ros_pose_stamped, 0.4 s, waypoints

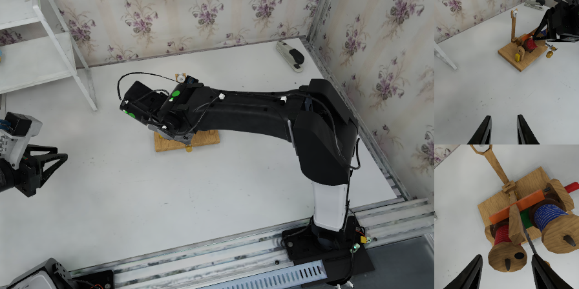R 330 5 137, 62 -2 -79, -44 -84 -32, 57. L 245 259 206, 59 -60 -53, -71 -70 0, 29. Camera -115 -8 712, 52 -12 -84, -21 -98 0
right_pose: {position: {x: 0.3296, y: 0.0054, z: 0.1367}, orientation: {x: -0.905, y: 0.271, z: -0.316, w: 0.085}}
right_gripper: {position: 0.0571}
left_pose: {position: {x: 0.2449, y: 0.2587, z: 0.2060}, orientation: {x: 0.808, y: -0.337, z: 0.445, w: 0.187}}
left_gripper: {position: 0.0290}

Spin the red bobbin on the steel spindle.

right_pose: {position: {x: 0.3311, y: 0.0065, z: 0.1319}, orientation: {x: -0.909, y: 0.263, z: -0.315, w: 0.078}}
right_gripper: {position: 0.0580}
left_pose: {position: {x: 0.2447, y: 0.2580, z: 0.2057}, orientation: {x: 0.809, y: -0.336, z: 0.445, w: 0.185}}
left_gripper: {position: 0.0293}
